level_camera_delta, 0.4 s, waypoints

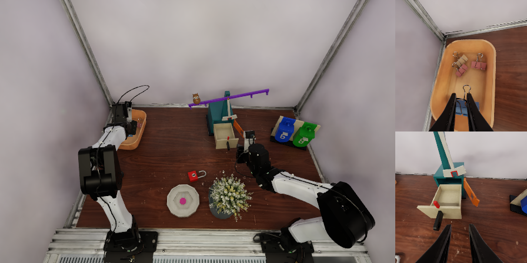R 219 761 518, -13 43 89, 99 2 13, 29. L -337 769 638, -25 71 66, 96 28 6, 18. Camera 894, 2 79 62, 100 -2 0

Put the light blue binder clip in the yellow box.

R500500500500500500501 L484509508500493502495
